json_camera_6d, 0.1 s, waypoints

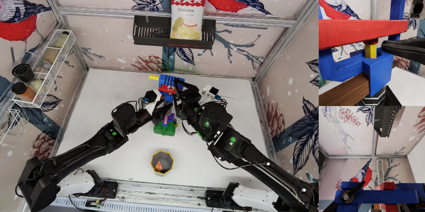R 57 -56 615, -49 -73 47, 1 54 84, 68. L 31 -14 705, 82 -47 33, 58 70 -42, 32. Camera 935, 1 -53 -85
{"right": {"position": [0.057, -0.056, 0.615], "rotation": [0.874, -0.417, 0.250, 0.015, 0.536, 0.844], "gripper": 0.068}, "left": {"position": [0.031, -0.014, 0.705], "rotation": [0.028, -0.534, -0.845, 0.576, 0.699, -0.423], "gripper": 0.032}}

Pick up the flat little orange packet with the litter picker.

{"right": {"position": [0.043, -0.035, 0.655], "rotation": [0.836, -0.461, 0.298, -0.019, 0.518, 0.855], "gripper": 0.068}, "left": {"position": [0.028, 0.006, 0.752], "rotation": [0.001, -0.518, -0.855, 0.581, 0.696, -0.421], "gripper": 0.000}}
